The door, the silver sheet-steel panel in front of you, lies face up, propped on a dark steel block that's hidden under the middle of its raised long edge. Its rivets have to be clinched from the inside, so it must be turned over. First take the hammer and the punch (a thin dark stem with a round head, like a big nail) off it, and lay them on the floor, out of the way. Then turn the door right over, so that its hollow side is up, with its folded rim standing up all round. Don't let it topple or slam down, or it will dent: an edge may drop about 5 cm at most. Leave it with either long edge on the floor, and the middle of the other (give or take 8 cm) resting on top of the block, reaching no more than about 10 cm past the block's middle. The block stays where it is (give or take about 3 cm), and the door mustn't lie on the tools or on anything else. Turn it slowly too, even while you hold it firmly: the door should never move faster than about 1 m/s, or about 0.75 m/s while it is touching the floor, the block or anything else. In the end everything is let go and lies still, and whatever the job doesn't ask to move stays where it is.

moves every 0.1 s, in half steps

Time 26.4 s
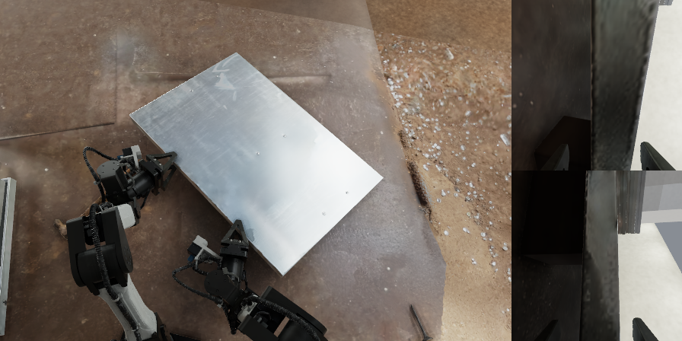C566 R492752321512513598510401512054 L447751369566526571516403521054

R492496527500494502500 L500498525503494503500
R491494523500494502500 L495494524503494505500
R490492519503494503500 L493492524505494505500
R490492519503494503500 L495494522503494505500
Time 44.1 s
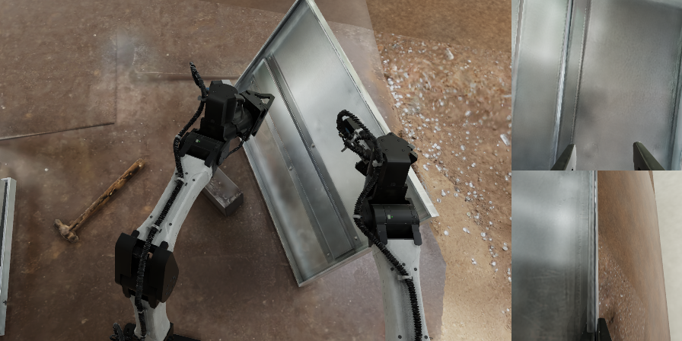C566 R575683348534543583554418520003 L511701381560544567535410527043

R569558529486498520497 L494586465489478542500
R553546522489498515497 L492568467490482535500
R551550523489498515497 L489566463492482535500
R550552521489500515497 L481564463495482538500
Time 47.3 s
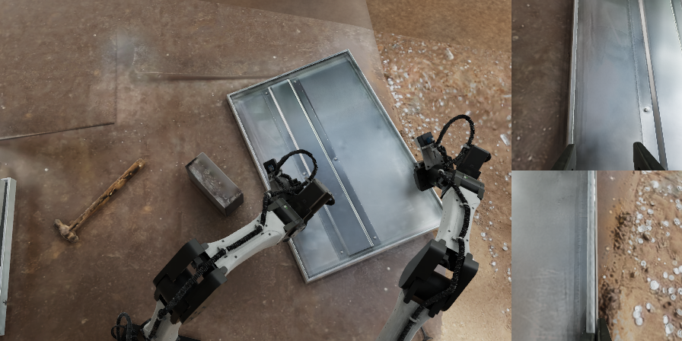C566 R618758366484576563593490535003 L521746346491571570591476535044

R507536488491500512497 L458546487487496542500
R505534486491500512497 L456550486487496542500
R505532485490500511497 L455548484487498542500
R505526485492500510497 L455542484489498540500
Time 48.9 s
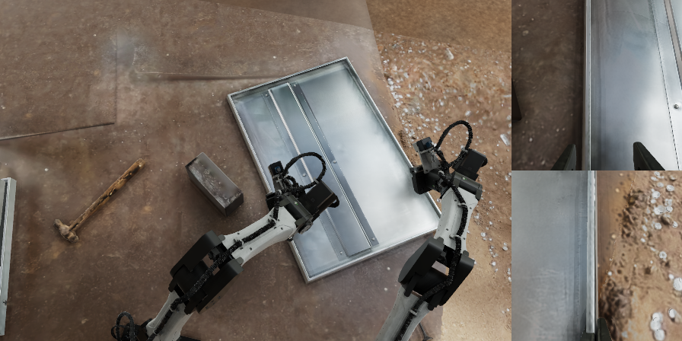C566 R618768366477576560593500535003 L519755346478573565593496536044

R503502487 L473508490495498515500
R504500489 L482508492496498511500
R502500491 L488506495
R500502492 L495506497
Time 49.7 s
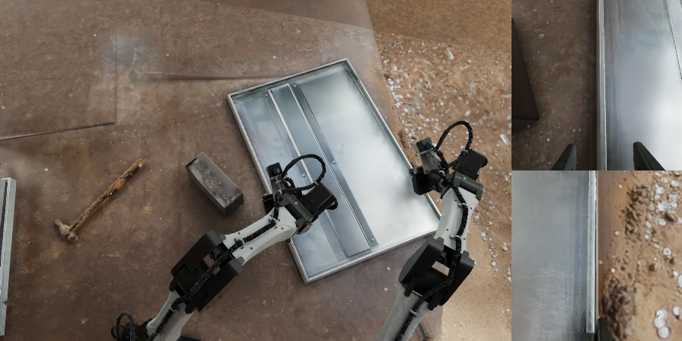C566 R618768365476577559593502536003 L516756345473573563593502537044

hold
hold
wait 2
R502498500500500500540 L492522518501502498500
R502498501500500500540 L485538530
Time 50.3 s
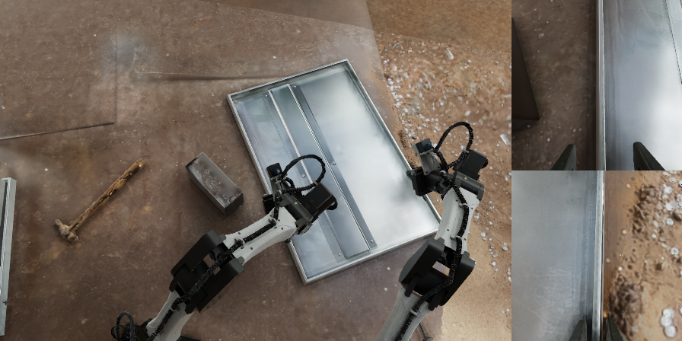C566 R617767365472576559592504539028 L515757345473573563593503536044

R507502504500504498540 L481548540503504497500
R515516501497510495528 L489534540505504495500
R514524497495510495521 L495524540504504493500
R514524497495510495508 L505516538506504490500
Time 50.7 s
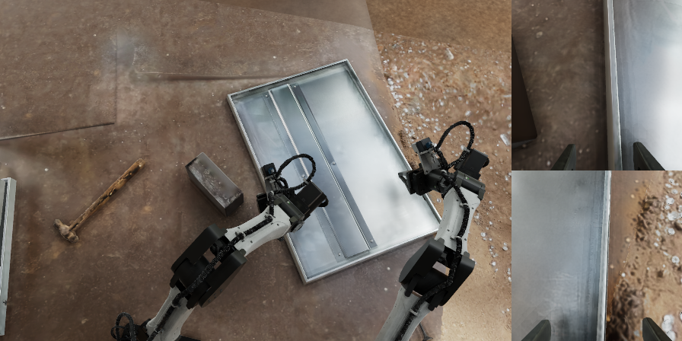C566 R616767365471575559591504540068 L512763348472572563593505535044

R516516500495510495500 L506518535504504491500
R515506503499508494500 L502520533502502491500
R511502504499506496500 L501520529502502491500
R507502503 L504516526502502491500
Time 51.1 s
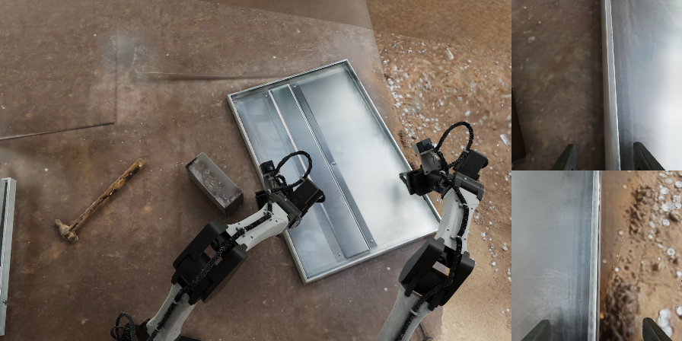C566 R618768365474577559593503537069 L511766352472571564593505535044

L506516525502502489500
L506516523500502490500
L504514524500502490500
L505508521502502491500
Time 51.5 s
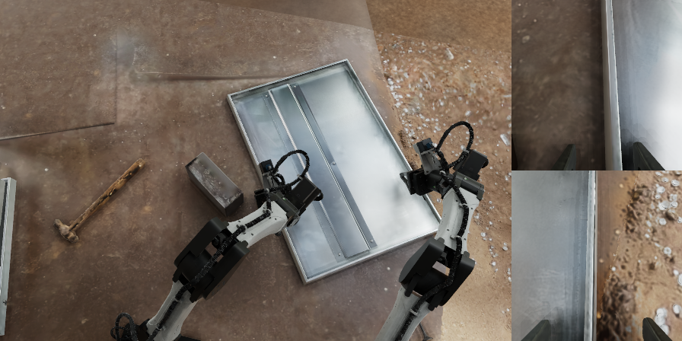C566 R618768365475577559593502536069 L510768353472572564593505535044

L509504519502502491500
L510504514502502491500
L508504515500502492500
L508504515500502492500
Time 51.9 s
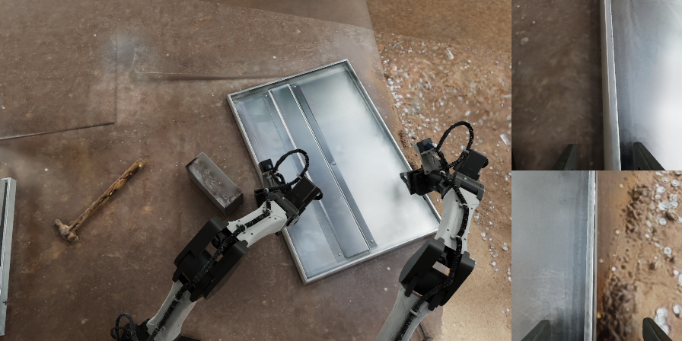C566 R618768365475577559593502536069 L510768354472572564593505535044

L508504515500502492500
L507504513500502492500
L506502509501502494500
L505502503
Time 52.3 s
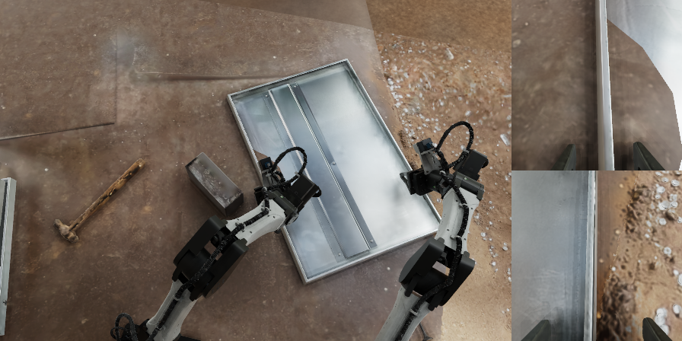C566 R618768365475577559593502536069 L511768355475572565594501535044

hold
hold
hold
hold
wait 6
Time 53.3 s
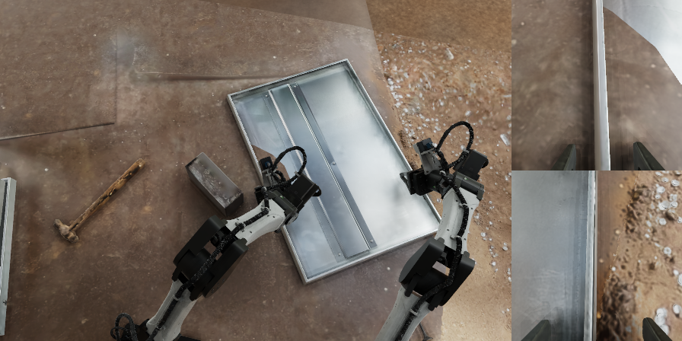C566 R618768365475577559593502536069 L511768356476572565594500534044

L500500498498500500460
L498502499498500500460
L497502497499500502478
L503498495
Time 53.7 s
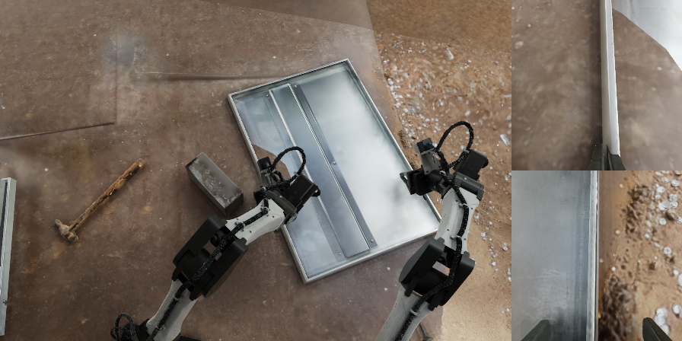C566 R618768365475577559593502536069 L510768356474571565593501536003

L503496495
L501498496
L501498496
L503498495
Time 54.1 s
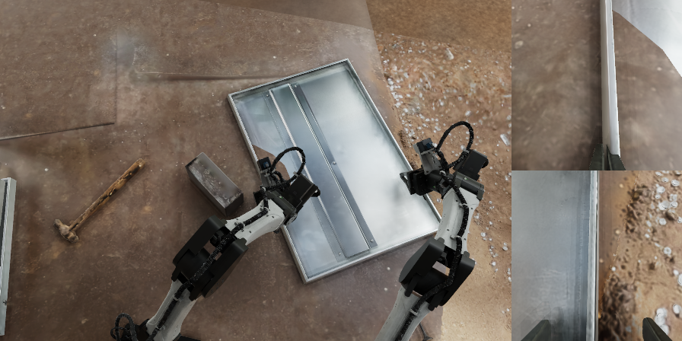C566 R618768365475577559593502536069 L510768356474571565593501536003

L503498495
L503498495
L501496498
L501498496
L501498496
L503498495
L501498496
L501498496
L501498496
L501498496
L501498496
R511472477 L503462497495502503498
R522442456 L506428499494502508498
R527410434 L508394500493502512498
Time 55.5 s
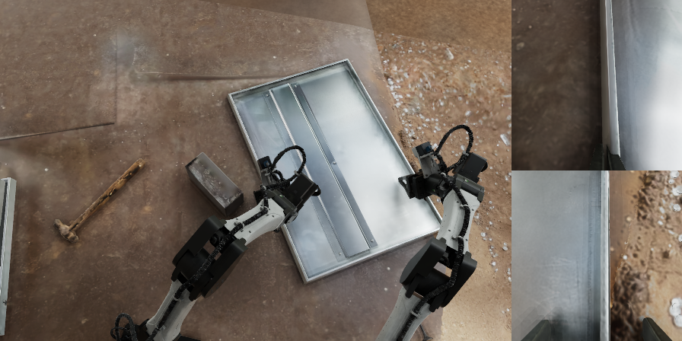C566 R617769362473578556593506536069 L510768356474572565593501536003

R534374428507500494500 L511366502493502514498
R512360421508500492500 L511348504495502515498
R485368419508498492500 L511340504499502515498
R462382417507496494500 L511340502501500514498
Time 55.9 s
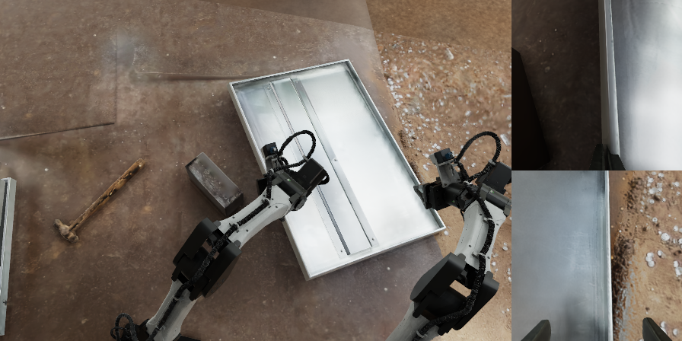C566 R618750347474578557594506534069 L510752356467574559593515533003

R461392421507496494500 L513340501505498511498
R478426450507496494500 L490354494506488507498
R496458474505498495500 L466364486509480502498
R508486490 L437390476514470499497
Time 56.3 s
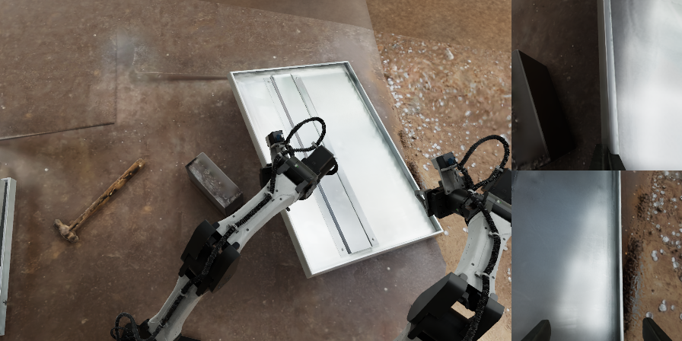C566 R613738340475577559593503536069 L510740355461575554592525531003

R506504492 L416408477519462493497
R507502494 L404416476522456491498
R507500494 L383410476525450492498
R507500496 L391402489528454495498
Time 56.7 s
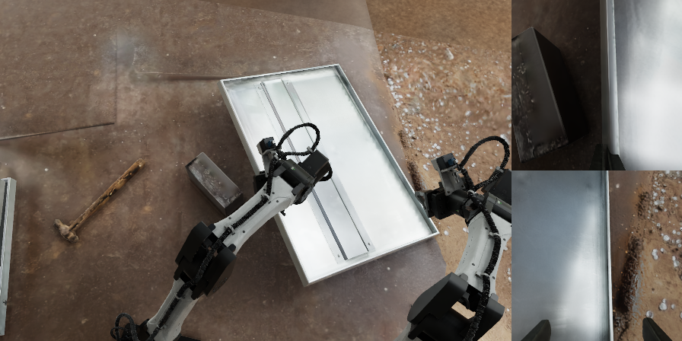C566 R614738339475577559593502536069 L505742350459578548590525536003

R505500497 L377402494529452499498
L392402503531456501498
L380404498533450502498
L396402504535454502498
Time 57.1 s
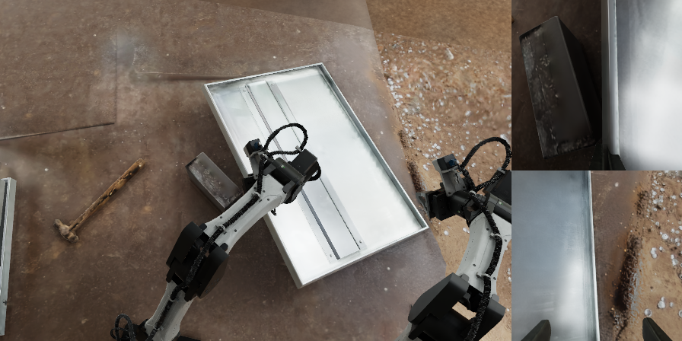C566 R614738339475577559593502536069 L498742347455579542587526542003

L381406500536450504498
L395404506538456503498
L379406502538450505497
L395402508538456505497
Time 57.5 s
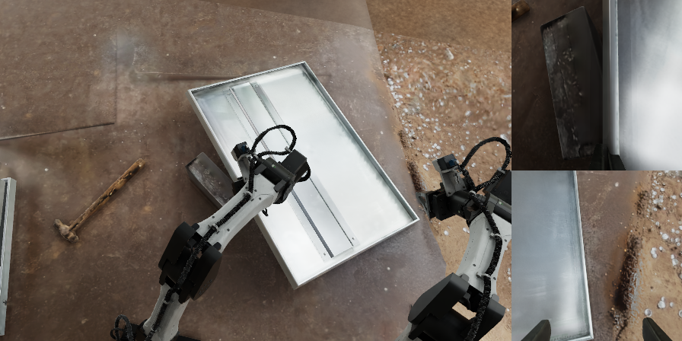C566 R614738339475577559593502536069 L491743345452580537583527548003

L384406505540452505497
L370408500541448507497
L384406503541452507497
L378408504541450509497
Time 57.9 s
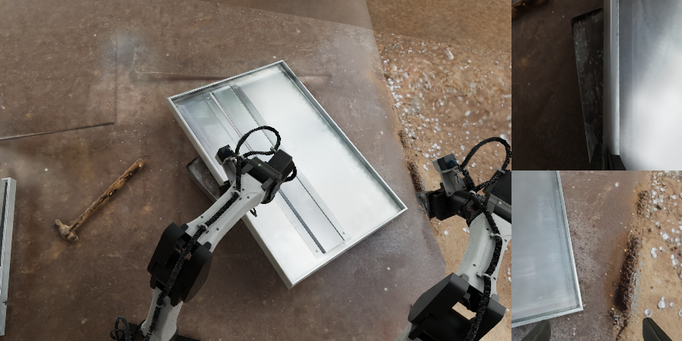C566 R614738339475577559593502536069 L482743342450581531578527556004

L373412503542448513497
L389428502542456513497
L409440505543462515497
L433448512543472515497
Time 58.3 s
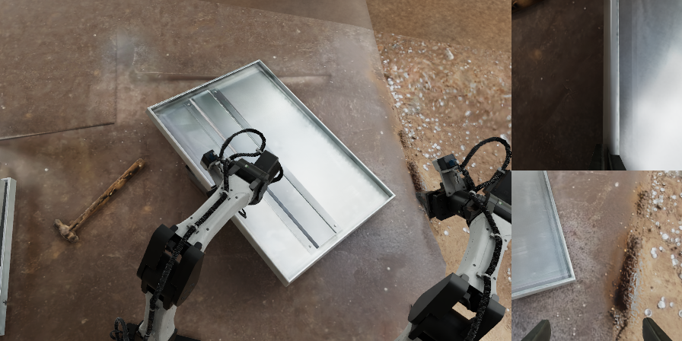C566 R614738339475577559593502536069 L476745340449581527574526562004

L451452518543478517497
L457462518539482517497
L461468517538482520497
L463474519536484520498
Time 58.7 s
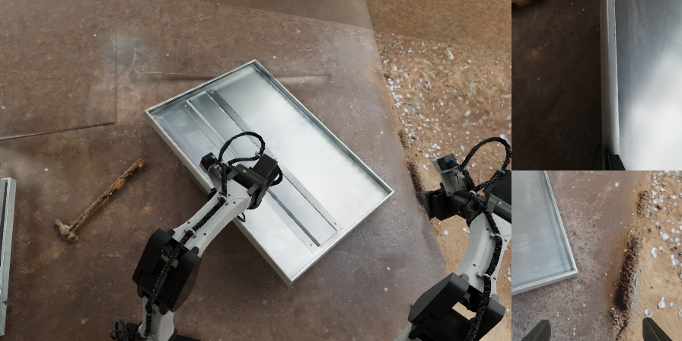C566 R614738339475577559593502536069 L476745339449580531574522563003

L464474521533482519498
L466480520531484517498
L470486520528484516498
L472490519528486516498
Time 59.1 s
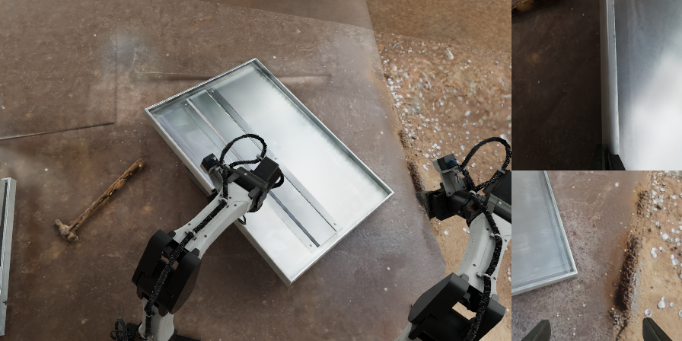C566 R614738339475577559593502536069 L476745339448579534575522563003

L476496518526486514498
L477500518526486512498
L477498518524486513498
L477498516521484511498
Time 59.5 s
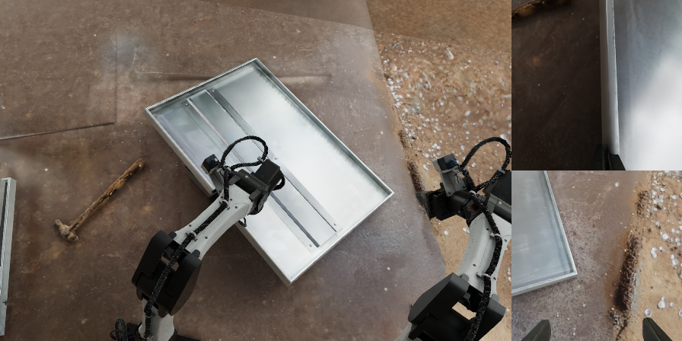C566 R614738339475577559593502536069 L476745339447577536575522563003

L477498514521484509498
L477500514521484509498
L477498516521484509498
L477498514521484509498
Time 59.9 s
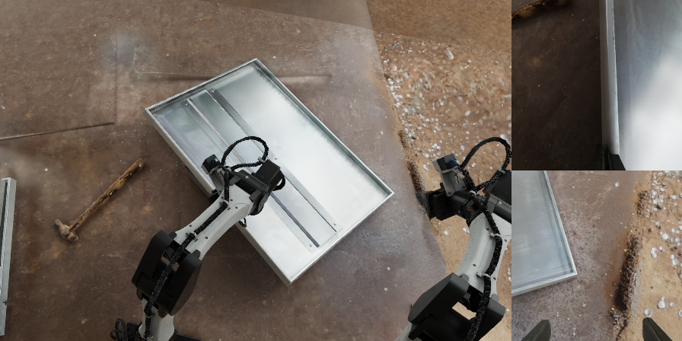C566 R614738339475577559593502536069 L476745339447577536575522563003

L477498514521484509498
L477498514519484510498
L477498514518484508498
L477498514518484508498
L477500516520484508498
L477498516520484508498
L477498516520484508498
L477498514518484508538
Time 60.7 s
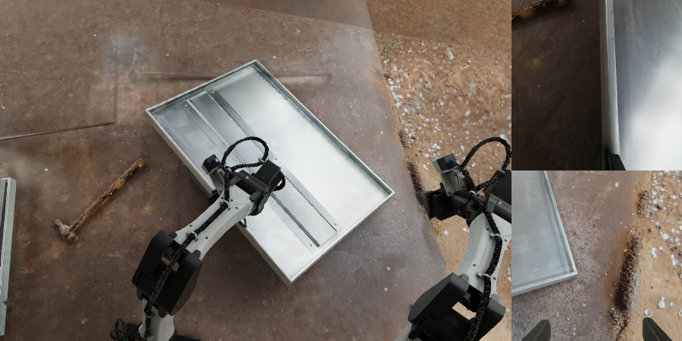C566 R614738339475577559593502536069 L476745339447576537575522563003

L477498514518484508538
L481496515518486506525
L487496513514490505500
L488496511508492506500
